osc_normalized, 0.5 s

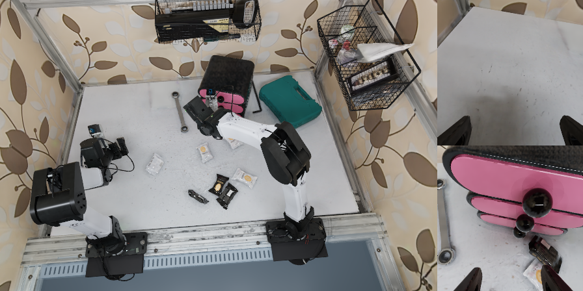R 418 -53 138, 72 -12 -68, -12 -99 5, 56. L 373 357 70, 85 6 -52, 14 -98 11, 90. Camera -193 -37 969, 50 -3 -87, -8 -100 -1

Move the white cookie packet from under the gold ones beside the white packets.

[-0.345, 0.174, -0.234, -0.001, 0.481, 0.453, -0.42, 0.000, 0.000, 0.000, 0.000, 0.000, 0.000, -1.00]
